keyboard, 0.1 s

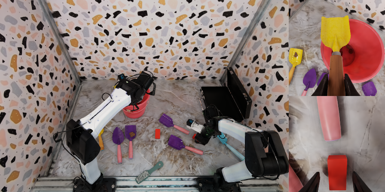R 329 846 386, -14 98 12, 63 -1 78, 55. L -83 607 507, -28 76 59, 85 -9 52, 23. Camera 871, 0 76 65, 100 0 0

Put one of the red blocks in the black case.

R> f1 s1 k1 x2 L> a12 r2 w2 e1 j1 x23
